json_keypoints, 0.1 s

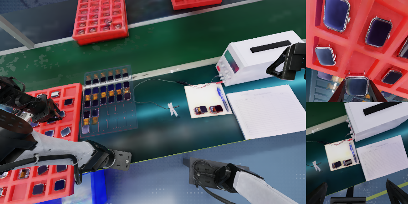R 272 -277 297, 47 -1 -88, -1 -100 1, 92. L 140 479 63, -2 -4 -100, 77 64 -4, 36. Camera 57 3 547, 37 12 -92, 15 -99 -7
{"right": {"points": [216.0, -275.2, 403.1, 272.6, -220.8, 296.5, 271.2, -332.5, 297.3]}, "left": {"points": [142.5, 483.5, 182.6, 161.7, 496.8, 61.6, 118.5, 461.2, 63.8]}}

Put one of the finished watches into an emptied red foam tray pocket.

{"right": {"points": [216.1, -275.2, 403.3, 272.8, -220.7, 296.8, 271.4, -332.5, 297.6]}, "left": {"points": [97.9, 491.9, 200.2, 117.1, 507.8, 80.7, 80.3, 480.9, 79.8]}}
